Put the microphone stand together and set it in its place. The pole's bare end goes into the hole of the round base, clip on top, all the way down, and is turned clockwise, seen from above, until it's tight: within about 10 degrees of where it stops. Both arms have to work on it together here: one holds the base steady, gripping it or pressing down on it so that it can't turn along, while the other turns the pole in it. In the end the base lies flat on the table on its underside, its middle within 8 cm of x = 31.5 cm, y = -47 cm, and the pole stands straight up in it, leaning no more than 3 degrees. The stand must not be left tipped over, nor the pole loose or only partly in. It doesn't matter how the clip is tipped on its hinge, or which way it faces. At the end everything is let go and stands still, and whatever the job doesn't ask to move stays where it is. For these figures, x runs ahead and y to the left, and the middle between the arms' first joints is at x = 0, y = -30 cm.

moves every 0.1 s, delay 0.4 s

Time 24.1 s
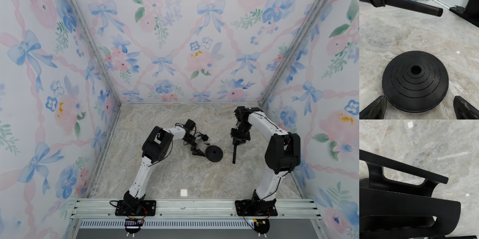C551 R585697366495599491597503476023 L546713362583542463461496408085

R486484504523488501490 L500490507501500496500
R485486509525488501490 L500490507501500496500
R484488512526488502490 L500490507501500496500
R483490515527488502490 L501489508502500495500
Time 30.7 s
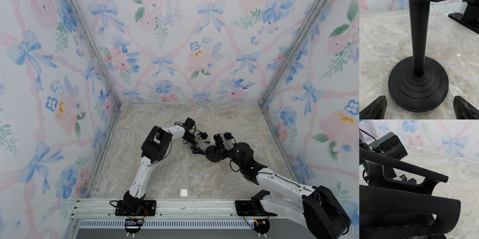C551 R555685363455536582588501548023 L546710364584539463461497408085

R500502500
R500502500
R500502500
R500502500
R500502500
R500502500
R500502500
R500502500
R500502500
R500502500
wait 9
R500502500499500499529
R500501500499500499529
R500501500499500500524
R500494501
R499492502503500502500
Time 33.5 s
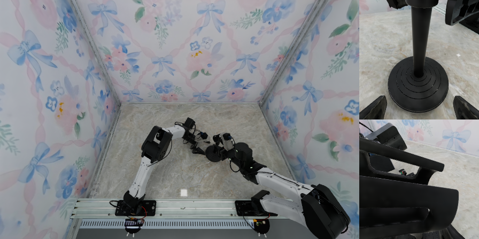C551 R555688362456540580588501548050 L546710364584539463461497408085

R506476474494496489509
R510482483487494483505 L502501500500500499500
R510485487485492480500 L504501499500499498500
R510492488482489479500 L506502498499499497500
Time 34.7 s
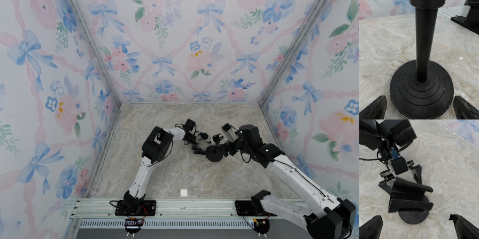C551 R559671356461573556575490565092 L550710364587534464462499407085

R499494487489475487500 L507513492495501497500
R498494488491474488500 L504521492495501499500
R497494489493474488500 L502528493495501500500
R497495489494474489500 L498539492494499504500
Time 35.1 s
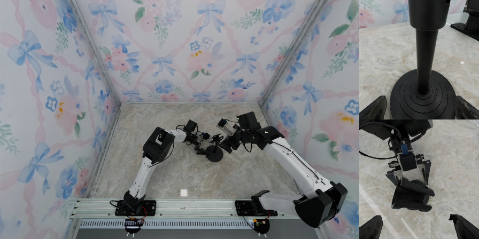C551 R559668356464585538560490579092 L553708363589528464462501408085

R496495490495473489500 L495546491493498508500
R496496491496473489500 L492549490493497511500
R496496492496472488500 L492552492493496513500
R498497493497473488500 L490555491493495514500
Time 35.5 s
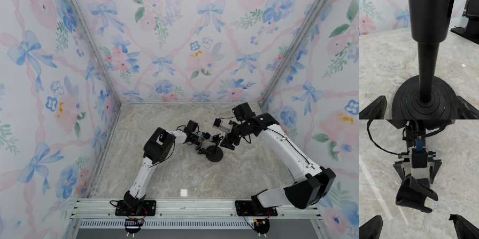C551 R558666357469592524540490591092 L554709363590525463462502408085

R499498493497473488500 L489558491493495515500
R501499492497480491500 L490555491494495514500
R502500493497480491500 L488561490493495516500
R502500494498479490500 L487565490492494518500
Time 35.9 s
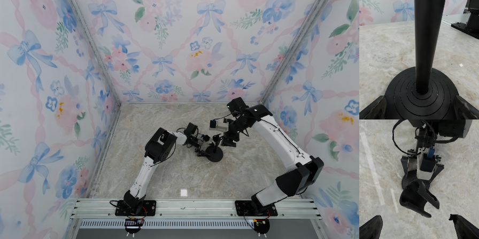C551 R555665358474596514515489598092 L553714362589527463463498407085

R501500494498483492500 L487566490492494518500
R501502495499481491500 L487565490492494518500
R503504496500479490500 L487566490492494518500
R503505499501479490500 L487565490492494518500
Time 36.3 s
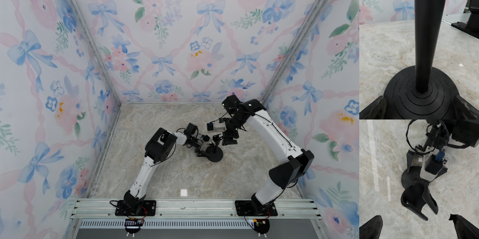C551 R555665358481598508494490599092 L553714362589527463463498407085

R503506500501480490500 L487565490492494518500
R504506500502482491500 L487565490492494518500
R504503499501486493500 L487566490492494518500
R503503499501487493500 L487565490492494518500
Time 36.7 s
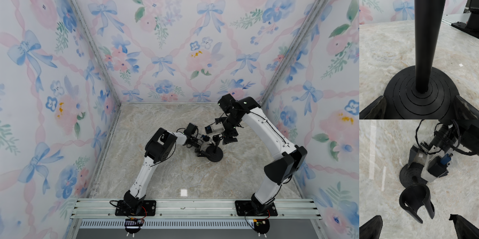C551 R554667359486599507478490597092 L553714362589527463463498407085

R503505500501487493500 L487565490492494518500
R502504499501490495500 L487565490492494518500
R501502499500493497500 L487565490492494518500
R501501498500496498500 L487565490492494518500
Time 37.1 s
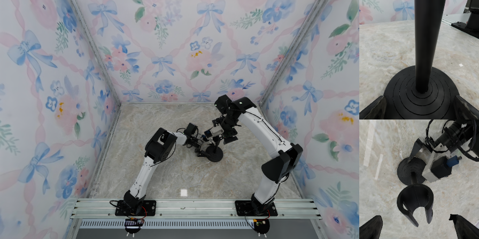C551 R555668360493599508463490592092 L553714362589527463463498407085

R501501497499497498500 L487565490492494518500
R501501496 L487565490492494518500
R500501496 L487566490492494518500
R500501496 L487566490492494518500
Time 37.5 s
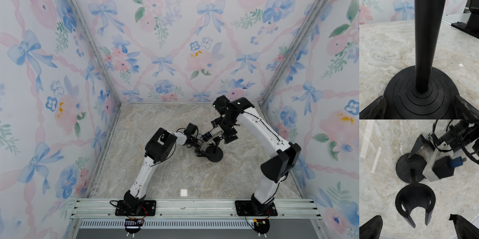C551 R555669361497600509455490589092 L553714362589527463463498407085

R500501496 L487565490492494518500
R500501496 L487566490492494518500
R500501496 L487565490492494518500
R500501496 L487565490492494518500
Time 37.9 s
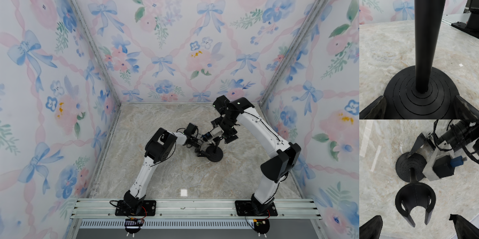C551 R555669361497600509454490588092 L553714362589527463463498407085

R501500496 L487565490492494518500
R502500497 L487565490492494518500
R502500498 L487565490492494518500
R501500498 L487565489492494518500
L487566489492494518500
L487565490492494518500
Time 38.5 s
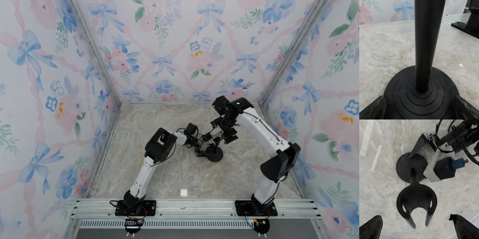C551 R555670360498600509453491588092 L553714362589527463463498407085

L487565490492494518500
L487566490492494518500
L487565490492494518500
R501506498496501498494 L487566490492494518500
R501512498493501496494 L487565490491494518500
R501514498492501496500 L487565490491494518500
R500512498493501496500 L487565490491494518500
R500507497495501497500 L487565490491494518500
R500504497496501498500 L487565490491494518500
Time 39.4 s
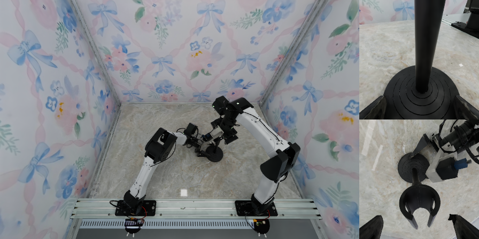C551 R555671360500600505453495588087 L553714362589527463463498407085

R501502497497502498495 L487565490491494518500
R502502496496502498495 L487565490491494518500
R502500496497502498460 L487565490491494518500
R503499495497501498460 L487566490491494518500
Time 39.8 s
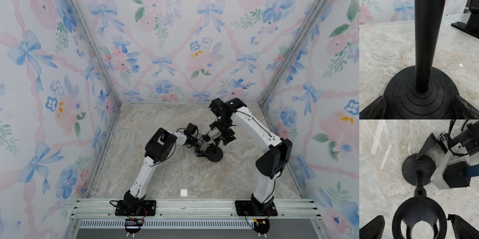C551 R555676360503600499452502588087 L553714362589527463463498407085

R503498494497501498460 L487565490491494518500
R504498494498501498460 L487565490491494518500
R504498494497501498465 L487565490491494518500
R504498494497502498466 L487565490491494518500
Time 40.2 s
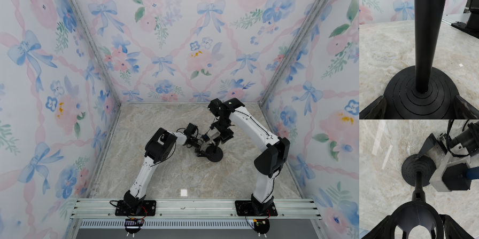C551 R554677360503600498453503588044 L553714362589527463463498407085

R504498494497502498466 L487566490490494518500
R504498494497502498490 L487566490491494518500
R505499496499505501490 L487565490491494518500
R507501498500509504490 L487565490491494518500
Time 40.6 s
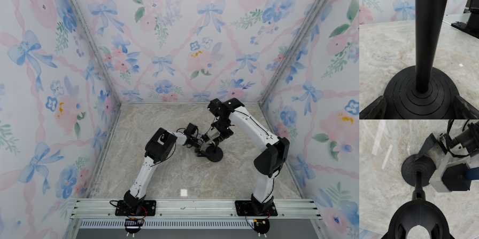C551 R554677360504600498453503588035 L553714362589527463462498407085

R507502499501510505490 L487565490491494518500
R505502498501530504490 L487565490491494518500
R503502499500549503490 L487565490491494518500
R502502500500562502490 L487565490491494518500
R502502500499567502490 L487565490491494518500
R502502500499550502490 L487565490491494518500
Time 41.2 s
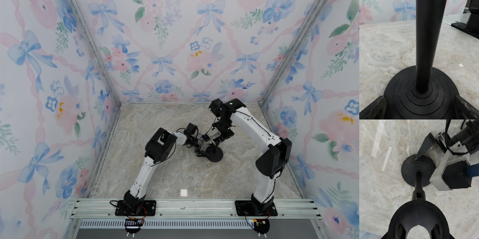C551 R555677360501600499460501592035 L553714362589527463462498407085

R502501500499533502490 L487565490491494518500
R501501499499518502490 L487565490491494518500
R501501499499511502490 L487565490491494518500
R501502500499507502490 L487565490491494518500
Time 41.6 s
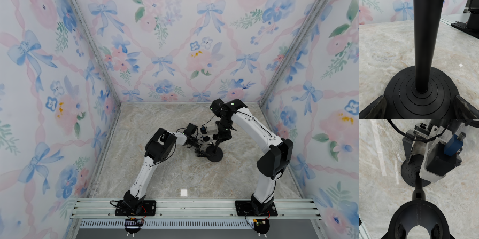C551 R555677360501600500513500599035 L553714362589527463462498407085

R501501500499506502490 L487565490491494518500
R501501499499505502490 L487565490491494518500
R501501500499505502490 L487565490491494518500
R504503498500510502490 L487565490491494518500
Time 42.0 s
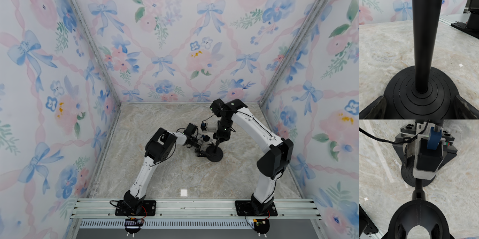C551 R555677361501600500525500597035 L553714362589527463462498407085

R506505497501514503490 L487565490491494518500
R506506497501515503490 L487565490491494518500
R505506498500520502490 L487565490491494518500
R503505499499525501490 L487565490491494518500
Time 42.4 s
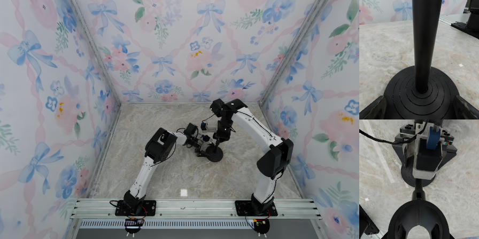C551 R555677361501600500526500597035 L553714362589527463462498407085

R503505500499530501490 L487565490491494518500
R503505500499532501490 L487565490491494518500
R501505500499533501490 L487565490491494518500
R500506501500534501490 L487565490491494518500
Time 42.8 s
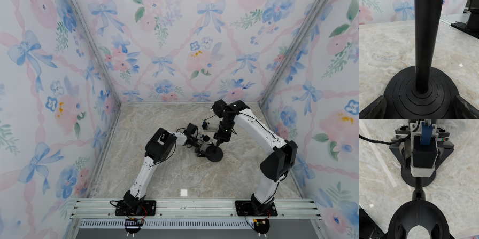C551 R556677360499600502539499592035 L553714362589527463462498407085

R500500500500500500490 L487565491491493518500
R500500500500500500490 L487565491492493519500
L487565491492493519500
L487565491491493519500
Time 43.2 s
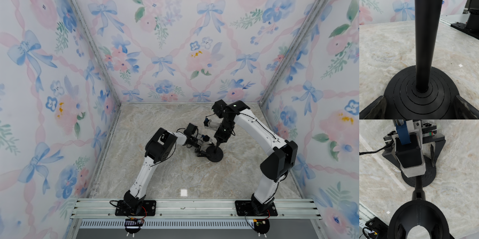C551 R557677360499600501562500578035 L553714362589526463462498408085

L487565490491493519500
R503501500500502501490 L487565491491493519500
R504502500500504501490 L487565490491493519500
R503502499501508501490 L487565490491493519500
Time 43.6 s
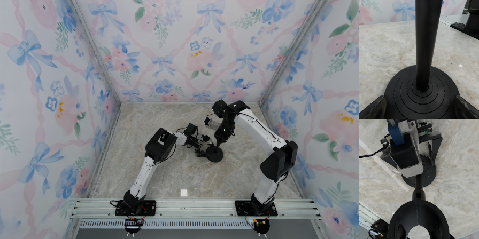C551 R557677359499600501563499578035 L553714362589526463462498408085

R502502498500512501490 L487565490491493519500
R502502499500515501490 L487565491491493519500
R501502499500517501490 L487565490491493519500
R501502499500518501490 L487565490492493519500
R500500500500500500490 L487565490492494519500
R500500500500500500490 L487565490492494518500
L487565491493494518500
L487564491493494518500
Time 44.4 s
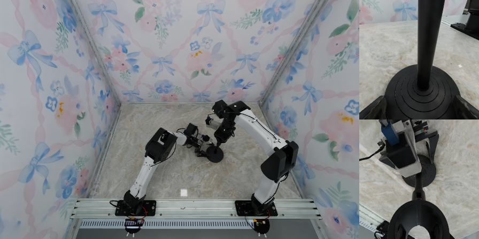C551 R557677359499600501571500570035 L553714362589526463462496407085

R502502499501501501490 L487564491493494518500
R503505498501503501490 L487564491493494518500
R503505498501503501490 L487564491493494518500
R503505499501505501490 L487564491493494518500
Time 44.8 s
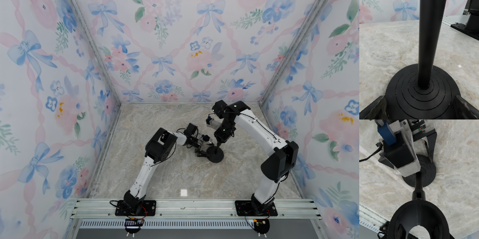C551 R557677359499600501572500570035 L553714362589526463462496407085

R502505499500508501490 L487564491493494518500
R502505499500510501490 L487564491493494518500
R502505500499512501490 L487564491493494518500
R501505500499513501490 L487564491493494518500
R501505501500514501490 L487564491493494518500
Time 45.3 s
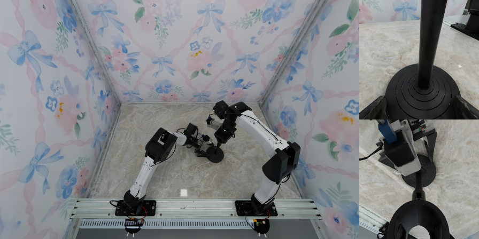C551 R558677358499600503572499569035 L553714362589526463462496407085

R500505501500514501490 L488564491494494518500
R500505501500514501490 L488564492494494518500
R500505502500514501490 L488564492494494518500
R499505502500514501490 L488563492495494517500
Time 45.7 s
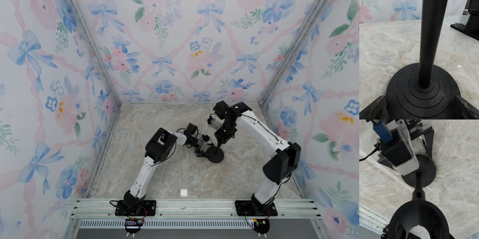C551 R558677358499600502577499564035 L553714361589526463462495407085

R500500500500500500490 L488563492495494517500
R500500500500500500490 L488563493495494517500
L488563493495494517500
L488563493495494517500
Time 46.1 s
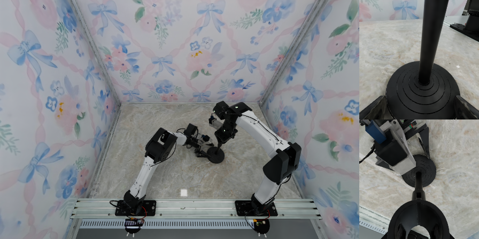C551 R558677357499600502582499557035 L553715361589526462462494408085

R500500500500500500535 L491548494497496513500
R500500500500500500535 L493533495498497509500
R500500501500500500531 L493529496499497508500
R499493502505500503514 L495519497500498505500
R499485503509500506512 L497509498501499503500
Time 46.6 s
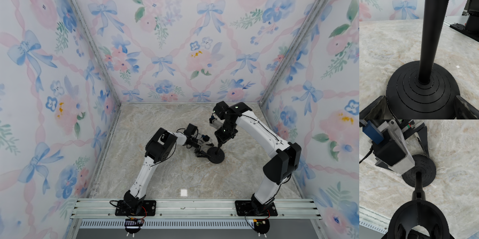C551 R558677357500600502583500556038 L553715361589526462462494408085

R499478502513500508518 L498499500502500500500
R499471502516500510512 L500489501503501497500
R500465499520500512507 L487483501504497500500
R502464497521500513500 L473478501505494503500
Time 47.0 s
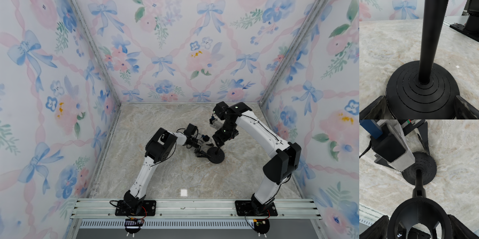C551 R559677356500600500583500556080 L553715361589526462462494408085

R502467496520500512500 L466479500505491506500
R501468497519500512500 L462486501504486509500
R501471499518500511500 L463496497503482511500
R499480502513500509500 L474506495501485510500
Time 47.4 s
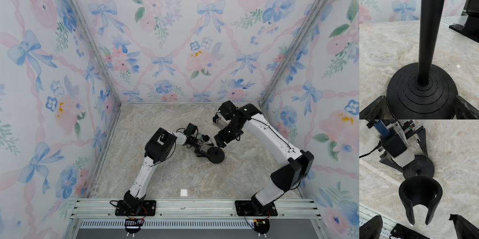C551 R561668353493599513583498556092 L551710360589526463462496407085

R497486506510500507500 L479504497502483508500
R495492509507500505500 L482502501502481506500
R494495509506500505500 L482502500501482505500
R494495509506500505500 L485498504502482502500
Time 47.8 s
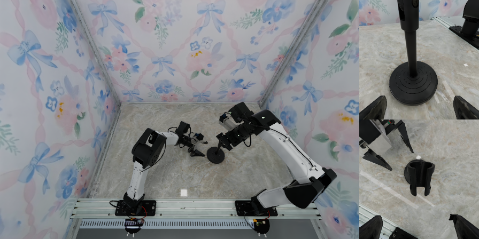C551 R563661349486596526583497556092 L541703358591532473472497404085

R495495508506500505500 L488498507503483501500
R495494508506500505500 L488500505502483501500
R495493508506500505500 L490500506502485500500
R495492508506500505500 L492499507502487500500
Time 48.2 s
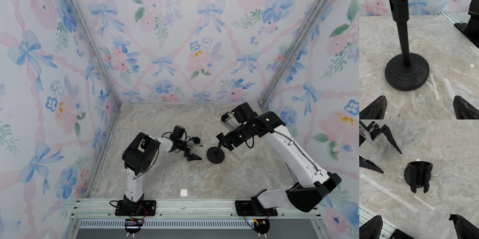C551 R563660349485595528583496556092 L535702354592537486486497401085

R495492508506500505500 L493499506502488500500
R495492508506500505500 L492500504501488499500
R495492508506500505500 L491500503501488499500
R495492508506500505500 L493500503501489499500
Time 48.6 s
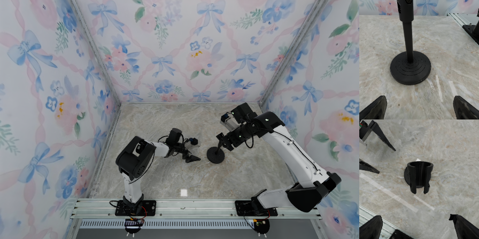C551 R563660349485595528583496556092 L532701353593537496497497400085

R496493506505500504500 L496500505502492500500
R497495504504500503500 L498500507502493500500
R498498502 L498502506502495500500
R499500502 L498504505501495501500
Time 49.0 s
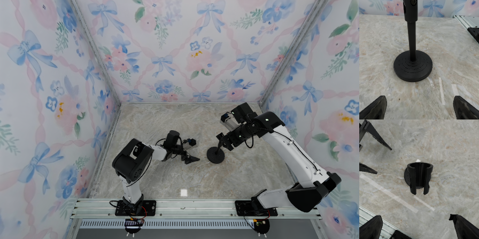C551 R562660350484594530583497556092 L529701352593536503505496400085

R499500501 L497504504501496501500
L497505504501496501500
L497505503501496501500
L498505503501496501500
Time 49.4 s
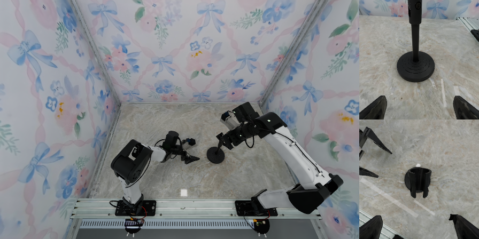C551 R562658351482593532583497556092 L529700353593535506507497400085

L498505503501496501500
L497505503501496501500
L497505503501496501500
L497505503501496501500
L497505503501496501500
L497505503501496501500
L498504503501496501500
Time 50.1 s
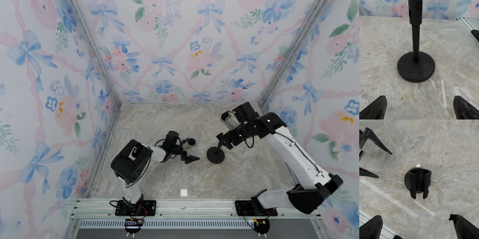C551 R562658351481593533583497556092 L529699353593535506507497400085

L499502503
L500500502
hold
hold
hold
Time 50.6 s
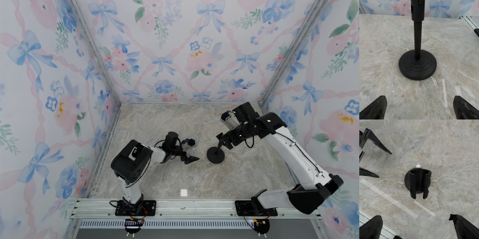C551 R562658351481593533583497556092 L528701354593536509510498401085

hold
hold
hold
hold
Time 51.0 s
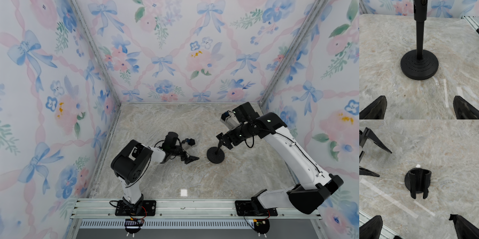C551 R562658351481593533583497556092 L528701354593536510511498401085

hold
hold
hold
hold
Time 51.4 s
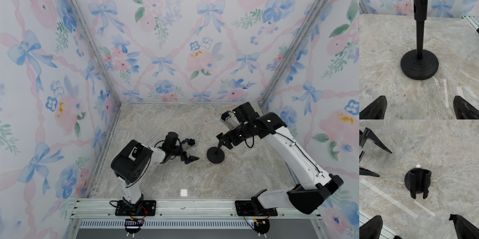C551 R562658351481593533583497556092 L528701354593536510511498401085

hold
hold
hold
hold
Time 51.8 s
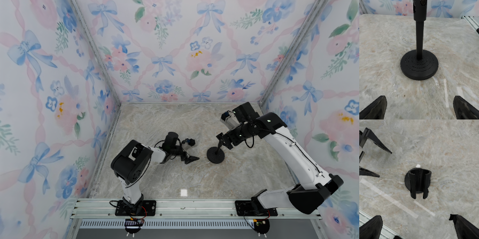C551 R562658351481593533583497556092 L528701354593536510511498401085

done
